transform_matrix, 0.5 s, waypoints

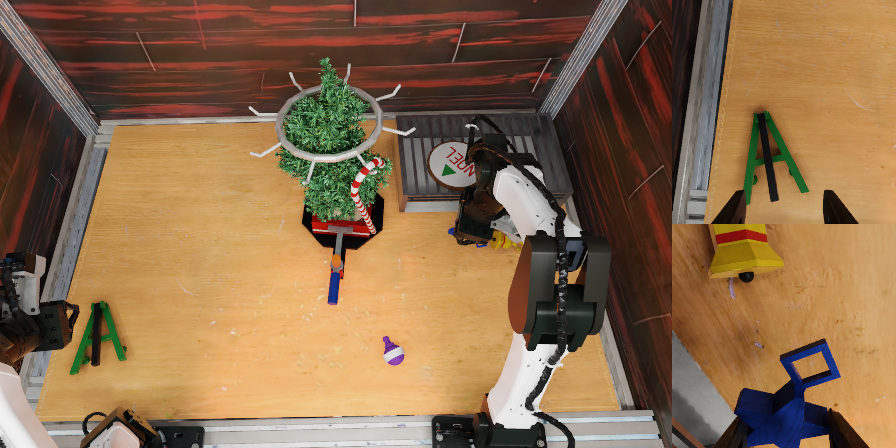R 395 -310 70, 5 7 -100, -96 29 -3, 49. L 199 413 207, 57 5 -82, 7 -100 0, 42. Camera -20 -46 924, 46 0 -89, -2 -100 -2
right matrix: -0.284 -0.957 0.053 0.395 -0.955 0.287 0.068 -0.310 -0.080 -0.031 -0.996 0.070; gripper: 0.049
left matrix: 0.819 0.074 0.569 0.199 0.058 -0.997 0.045 0.413 0.570 -0.004 -0.821 0.207; gripper: 0.042

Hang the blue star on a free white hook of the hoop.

right matrix: 0.202 -0.958 0.205 0.334 -0.955 -0.238 -0.174 -0.317 0.216 -0.160 -0.963 0.172; gripper: 0.007
left matrix: 0.819 0.074 0.569 0.199 0.059 -0.997 0.046 0.413 0.571 -0.004 -0.821 0.207; gripper: 0.041
